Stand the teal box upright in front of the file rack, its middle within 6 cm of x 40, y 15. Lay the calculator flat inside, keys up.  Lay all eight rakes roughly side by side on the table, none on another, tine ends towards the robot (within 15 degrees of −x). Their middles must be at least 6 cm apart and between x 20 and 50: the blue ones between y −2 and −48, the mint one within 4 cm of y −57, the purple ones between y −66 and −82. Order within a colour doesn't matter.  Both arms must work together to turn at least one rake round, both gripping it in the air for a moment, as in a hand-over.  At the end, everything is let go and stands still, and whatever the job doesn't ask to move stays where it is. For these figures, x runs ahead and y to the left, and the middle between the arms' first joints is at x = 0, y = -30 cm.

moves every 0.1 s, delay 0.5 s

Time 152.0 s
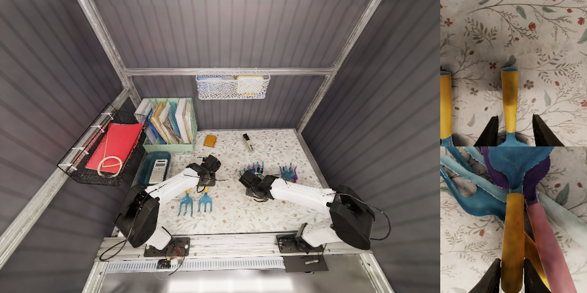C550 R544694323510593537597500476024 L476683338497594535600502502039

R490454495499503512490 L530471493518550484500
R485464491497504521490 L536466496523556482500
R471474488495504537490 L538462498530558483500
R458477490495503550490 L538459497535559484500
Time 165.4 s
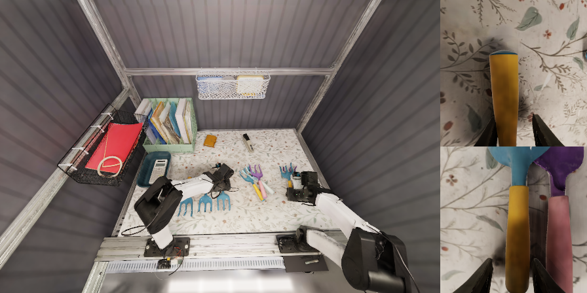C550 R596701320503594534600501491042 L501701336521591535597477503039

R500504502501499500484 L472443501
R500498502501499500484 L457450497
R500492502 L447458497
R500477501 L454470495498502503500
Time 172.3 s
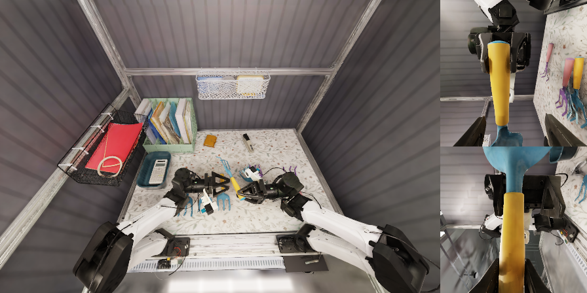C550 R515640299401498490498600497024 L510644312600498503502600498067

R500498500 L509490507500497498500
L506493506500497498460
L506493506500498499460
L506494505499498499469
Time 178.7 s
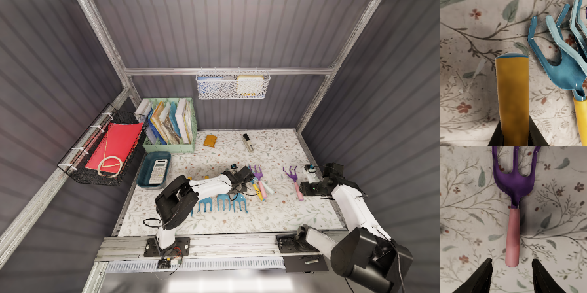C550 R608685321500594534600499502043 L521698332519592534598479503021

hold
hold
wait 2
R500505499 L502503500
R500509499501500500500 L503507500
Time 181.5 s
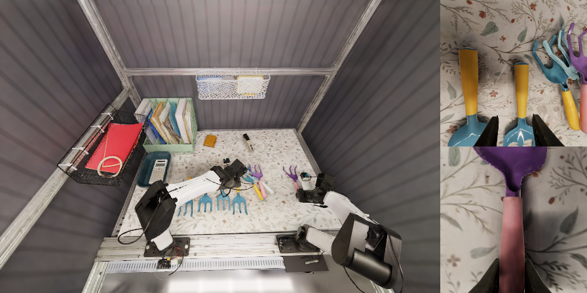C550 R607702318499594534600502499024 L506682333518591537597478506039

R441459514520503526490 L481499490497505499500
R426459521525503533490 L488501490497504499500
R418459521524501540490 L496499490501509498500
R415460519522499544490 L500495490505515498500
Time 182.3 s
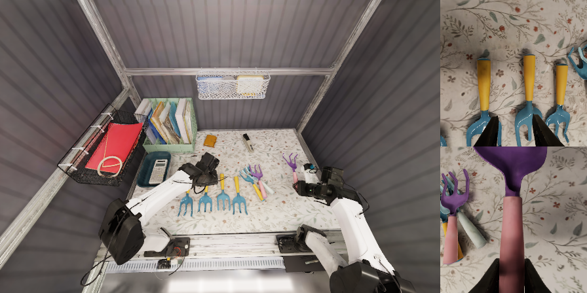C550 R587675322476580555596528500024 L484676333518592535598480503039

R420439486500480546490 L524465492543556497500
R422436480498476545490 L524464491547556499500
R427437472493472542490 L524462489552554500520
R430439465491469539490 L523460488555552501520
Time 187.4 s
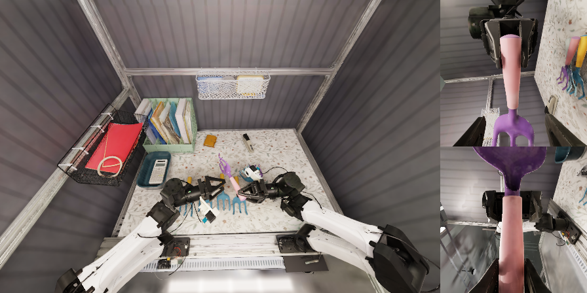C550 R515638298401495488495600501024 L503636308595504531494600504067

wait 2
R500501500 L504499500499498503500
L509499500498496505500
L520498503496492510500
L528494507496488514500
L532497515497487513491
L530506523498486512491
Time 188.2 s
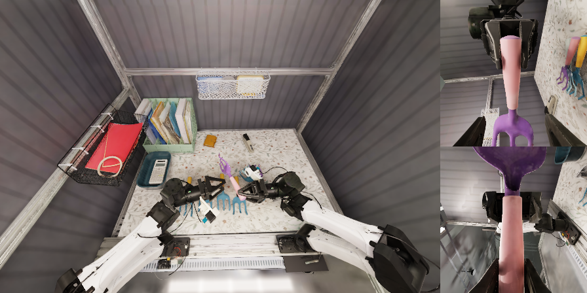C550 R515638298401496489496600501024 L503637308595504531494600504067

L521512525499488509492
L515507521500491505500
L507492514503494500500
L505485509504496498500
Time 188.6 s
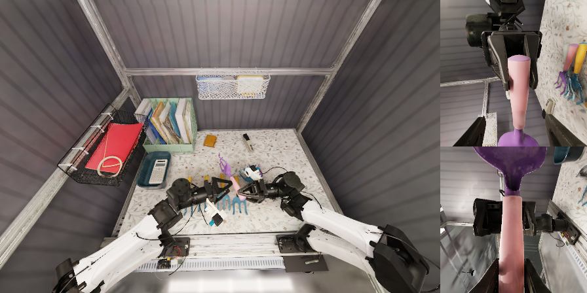C550 R515638298401496489496600501024 L512633305594512532487599500064

L504484506504498497460
L504485505504499498460
L504488505503499498469
R501497501 L502496504501499500486
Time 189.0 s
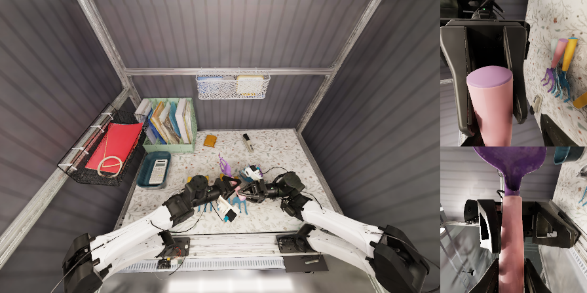C550 R515638298401496489496600501024 L518642311589525539476597493057

R501497501 L503496504501499500487
R501497501 L503496504501499500487
R501497501502500501533 L503496504
R502497501502500501533 L502496504
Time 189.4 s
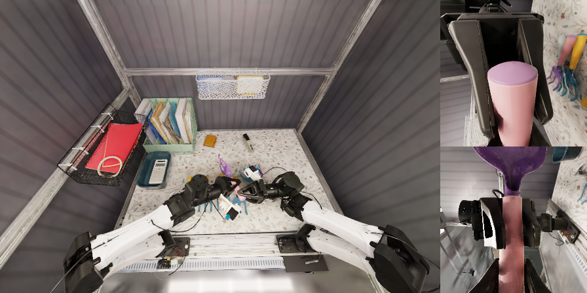C550 R515639298401497489497600499024 L519639312589521540479598496021

R506498501501500501524 L499494503
R510500501 L495491500
R519503503 L490488498494498495490
R526506504 L487486495486496491490
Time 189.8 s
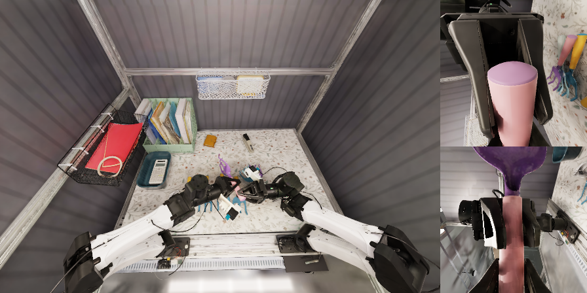C550 R515639298401497489497600500032 L519639312589521540478598496021

R523510507496497498500 L489488495467494481490
R516512509494495497500 L492493496451492474490
R505512513493494497500 L496498497436492469490
R499509518492494497500 L498499497428492465490
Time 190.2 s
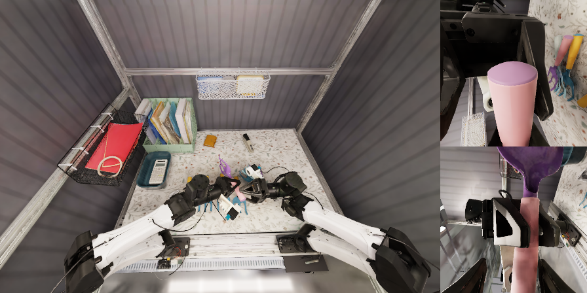C550 R517636299401494491494600504056 L518640312589523540478597494021

R495503521494495498500 L500494497424491463490
R495498523496496498500 L501492497422492462490
R495499523496496498500 L502490497421492462490
R496501524496497498500 L502492498420493463490
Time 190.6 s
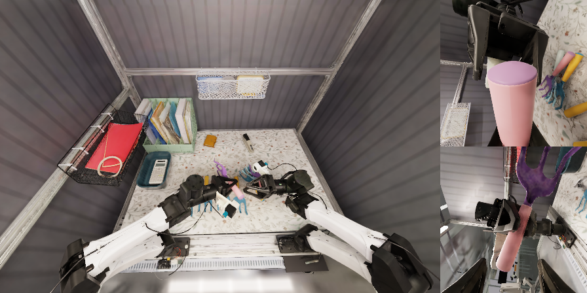C550 R523638305401495491495600503056 L515638312590521539503586448021

R496505523495497498500 L502492499419494465490
R497506521495497498500 L502492499418495466490
R498505515495497498500 L501491499419496467490
R499504512495498498500 L501491498420498468490
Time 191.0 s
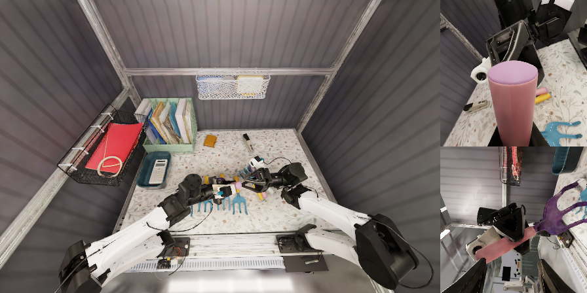C550 R521636312401495489495600502056 L514639312592518536529531410021

R500504507495498498500 L501492498426499472490
R500506505495498498500 L501491498433500474490
R501508504494498498500 L501490498447500479490
R501508503494499498500 L500491499459500483490
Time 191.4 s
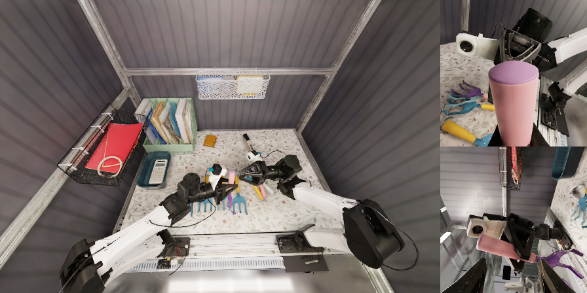C550 R519636319401496487496600501056 L514641313594515531534448422021

R501508503494499498500 L500491500474500488490
R501507503494499498500 L500493501485500492490
R501507503494499498500 L500494501493500495490
R501507503495499498500 L499495501498500497490
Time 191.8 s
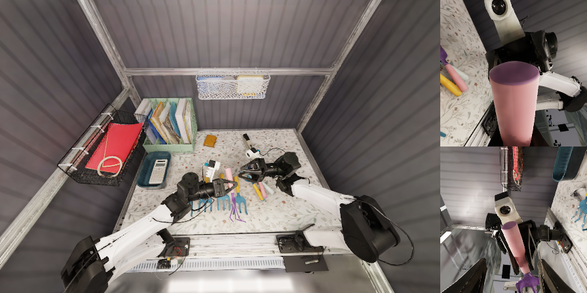C550 R519635320401496487495600502056 L514642312596511525517404478021

R501507503495499498500 L499495501
R501507503495499498500 L499496501
R501507503495499498500 L499496502502500498490
R501507503495499498500 L499496502503500498490
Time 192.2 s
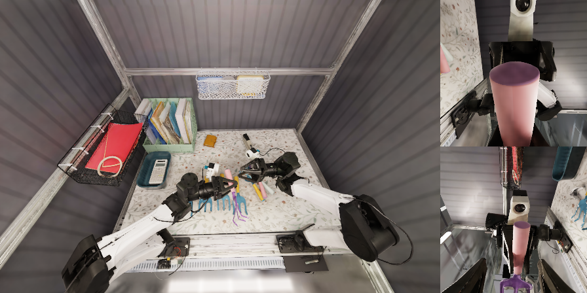C550 R519636320401496486495600501056 L515641311597508523508400501021

R501507503495499498500 L499496502503500498490
R501505501495499498500 L499496502503500499490
R501503500496500499500 L499497502503500499490
L499497501503500499490
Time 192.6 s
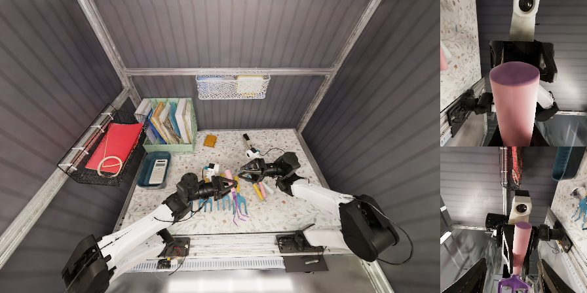C550 R519636320401496486496600501056 L515641311597508523508400504021

L499497501503500499490
L499497502503500499490
L499497502503500499490
L499497502503500499490
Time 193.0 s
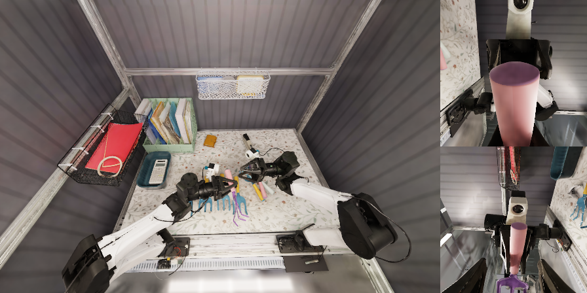C550 R519637321401497486497600498056 L515641311597508523507400504021

R495502499499500498500 L499497501
R490503497499500496500 L500498501502500499490
R479503495499500494500
R469501492500501492500
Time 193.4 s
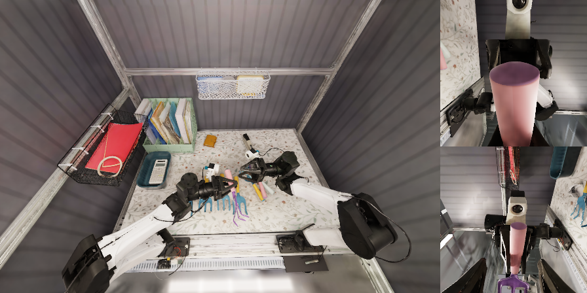C550 R519637321401497486497600497056 L515641311597508523507400504021

R463501492501502493500
R462504494501503494500
R469505498501504496500
R475506502500504497500
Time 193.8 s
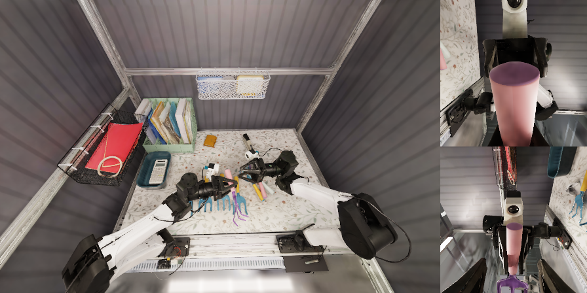C550 R517638321401499486500600494056 L515641311597508523507400504021

R485505504500504498500
R491503504501503499500
R494500502502502499460
R495499501502501499460
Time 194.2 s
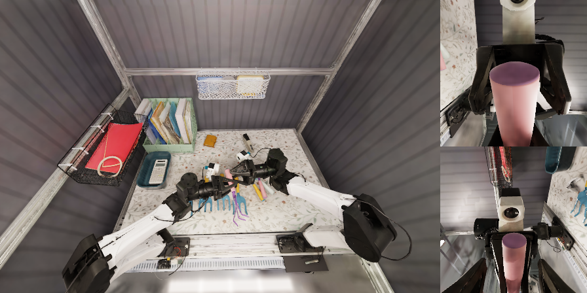C550 R506638317401504484505600494056 L515640311597507523506400503021

R494499500502500500470
R495501499501500499484 L500498500
R495501499501500499484 L500498500
R494501499501500499484 L500498500
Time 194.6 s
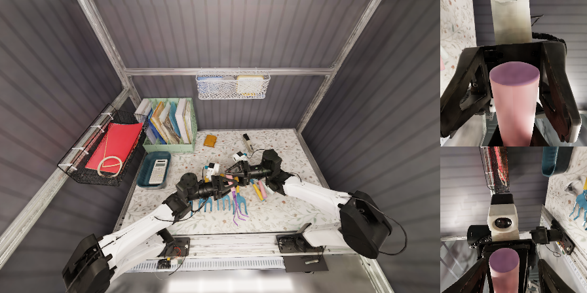C550 R503639318401506487507599493037 L515640311597506523506400503021

R495501499 L499498500501500500536
R495502499 L499498500500500500536
R502501500 L494498498500500500525
R509499500 L489498497
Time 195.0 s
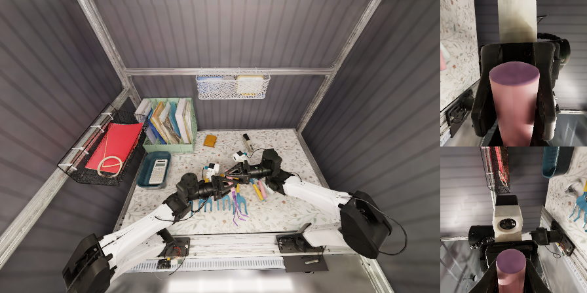C550 R503639318401506487507600494024 L515641311597507522507400503021

R527500506503502499490 L478498494
R543500510504504498490 L470502491
R556507521509512493490 L473507489497501503500
R560517527513518488490 L480509489495502503500
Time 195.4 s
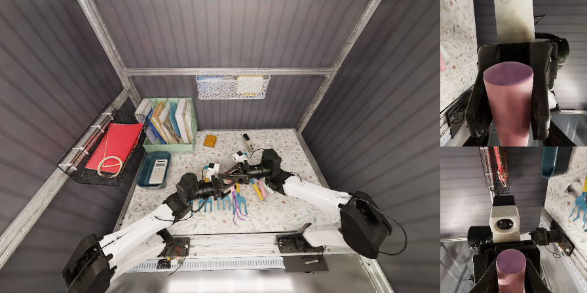C550 R503639318401507487508599493024 L515641311597507523506400502055

R563530534515523481490 L489512490494503504500
R566539540515526475490 L494514493494503504500
R570543540514526469490 L494513494494502503500
R574541538514524465490 L492511494495502503500
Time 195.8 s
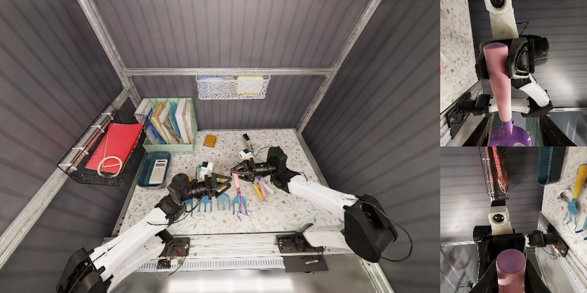C550 R517639326401510500510599497024 L505636311597502526503400497055

R577537532513519461490 L491510494502501504500
R580537527510515458490 L492508494509501505500
R583540520505510456490 L496509495524502509500
R586543514499507455490 L498510497537501513500
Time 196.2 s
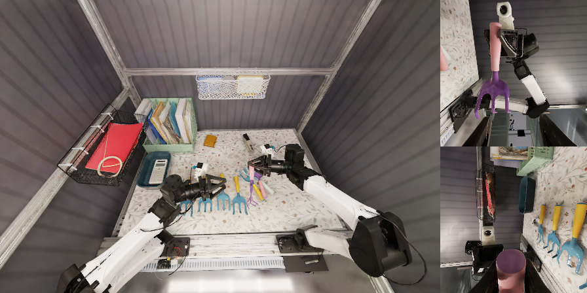C550 R536648339408527528528596502024 L503637309597504524504400499055

R588544504493502455490 L500510499549501516500
R588542498489498456490 L500509499557501517500
R588538489484492457490 L501508500561501518500
R589536483479488459490 L501508501564500519500
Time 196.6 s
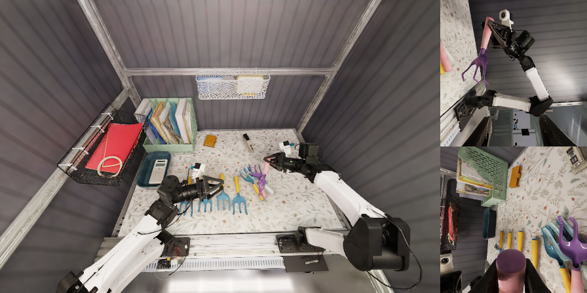C550 R561657351432552551562578502024 L500637309597504525507401488055

R587534474473483463490 L501508501565499519500
R586532468468480466490 L501508502566499520500
R571537465469479473490 L502507501566500520511
R556541464470480479490 L502506501566500520511
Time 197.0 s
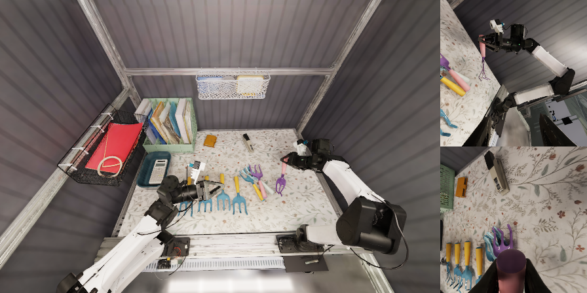C550 R594670355467581548591541492024 L500637309597504525520428434055

R531548469478484487490 L502506501566500521508
R515551477484489493490 L502506501566500521500
R505546485491493497490 L502506501566500521500
R501542490494495499490 L502506501566500521500
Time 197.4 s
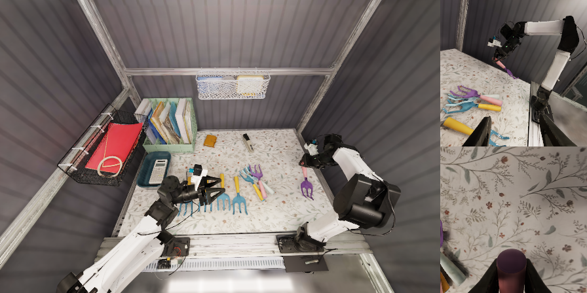C550 R619678353490596527599511496024 L500636310596503528528479406060

R500532493496497499490 L502506500565500521500
R499524495497498499490 L502507500564500521500
R499516494497498500490 L502507501559500520500
R497513493497498500490 L501506501554499519500
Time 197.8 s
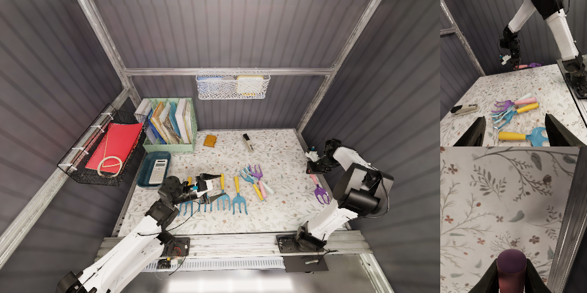C550 R627692346498599510600501507024 L501635310596503529525546415067

R496514491496498501490 L501506501542499515500
R495516492496498502490 L501507500532499513500
R495515492496498502517 L501507499520499509500
R495515492495498502517 L501507499511500506500
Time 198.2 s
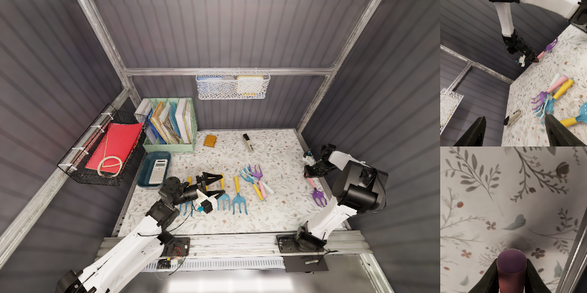C550 R628698346500599510600500508024 L502634309595502530508594468067

R494507491495498502514 L501507499504500504500
R494498490495498502500 L501507499
R493480490495499502500 L501508499498500502500
R493463490495499502500 L501508499496500502500
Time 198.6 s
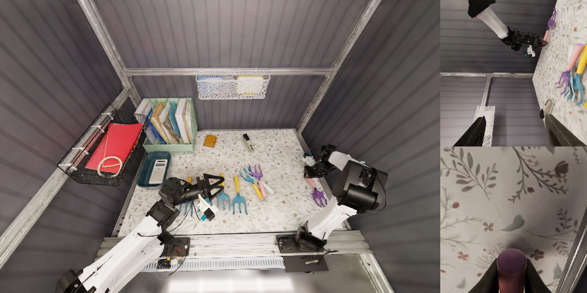C550 R629699347501599511600499508033 L502634309595502531498600502067

R485452491497499501500 L501508499496500501500
R474448488 L501508499495500501500
R450459481498499499500 L501508498495500501500
R430470479498498499500 L501508499495500502500
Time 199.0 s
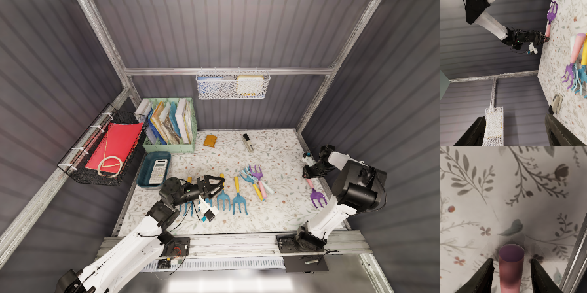C550 R629700346500600510600499508040 L502634309595501531496600508067

R417482473499499499500 L501509498495500502500
R416490467499502499500 L501509499494500502500
R420493464501504499500 L501509499494500502500
R424494464503506499500 L501508499494500502500
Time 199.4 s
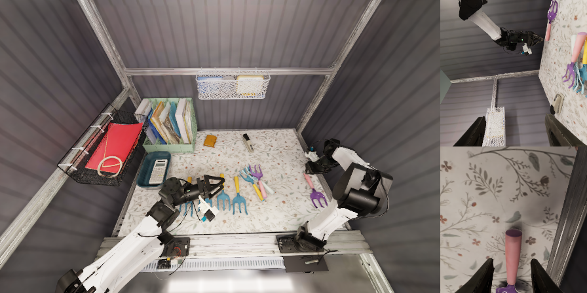C550 R625685348502599513600497509040 L502634309595501531496600509067

R428494462505507500500 L501508499494500502500
R431495460506508501500 L501509499494500502500
R436496460507508503500 L501509499494500502500
R440497460508508504500 L501508498494500501500
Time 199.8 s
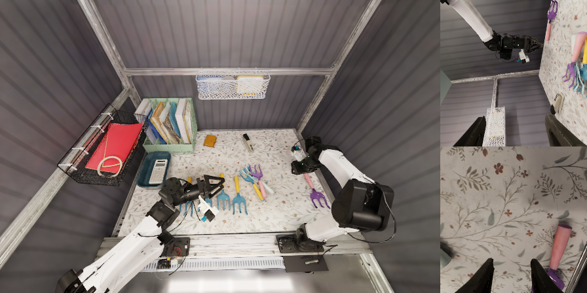C550 R597679342502598517599495515040 L502634309595501531496600509067

R454502466507509505500 L501508498494500501500
R466507472506509504500 L501509499494500502500
R484513484504510502500 L501509499494500502500
R494515492502508500500 L501509498494500502500
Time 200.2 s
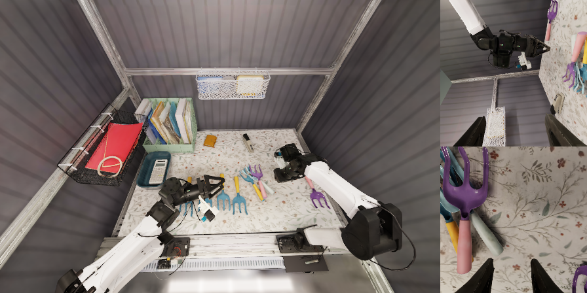C550 R570676330499597524598496518040 L502634309595501531496600509067

R501512497502506499500 L501508499494500501500
R503509499502504499500 L501509499494500502500
R503507498 L501508499494500502500
R503505497 L501509499494500502500
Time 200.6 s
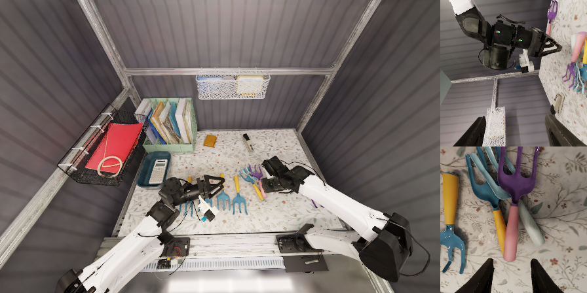C550 R555677320494595530599501515040 L502634309595501531496600509067

R504503496 L501508499494500501500
R504503496500500497500 L501508499494500501500
R504504495499500497500 L501509498494500502500
R504504495500500497500 L501509498494500502500
